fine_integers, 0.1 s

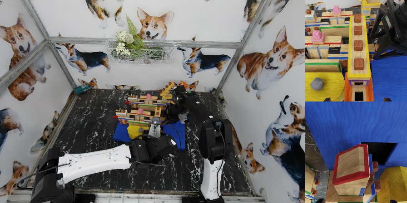R 414 -130 116, 6 51 -86, -100 10 -1, 63. L 272 -68 216, 86 -9 -50, -11 -99 0, 51. Camera -49 -51 803, 65 0 -76, 2 -100 2
41394,-13032,11594,-18147,19928,4839,6266,27224,-6755,21551,26696,-1496,15461,5072

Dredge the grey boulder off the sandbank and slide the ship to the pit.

41484,-12544,9252,-18133,20064,4855,6340,27224,-6755,21551,26696,-1496,15461,5150
